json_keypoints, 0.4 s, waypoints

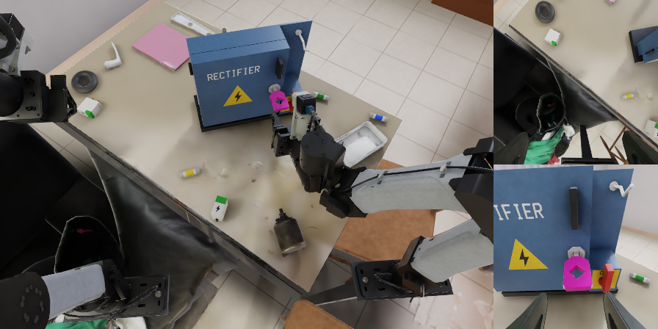R 345 -74 156, 97 18 -14, 17 -98 -3, 56. L 266 359 304, 46 2 -89, 2 -100 -1, 92. Camera -60 53 693, 46 -5 -88, -6 -100 2
{"right": {"points": [228.0, -94.8, 173.1, 338.2, -36.2, 157.0, 351.5, -111.0, 154.6]}, "left": {"points": [209.8, 356.1, 410.1, 266.7, 302.4, 303.3, 264.4, 414.6, 304.6]}}

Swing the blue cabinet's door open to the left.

{"right": {"points": [233.0, -96.0, 238.9, 343.0, -37.6, 220.7, 356.1, -112.1, 218.5]}, "left": {"points": [209.6, 356.1, 410.1, 266.7, 302.4, 303.3, 264.4, 414.6, 304.6]}}
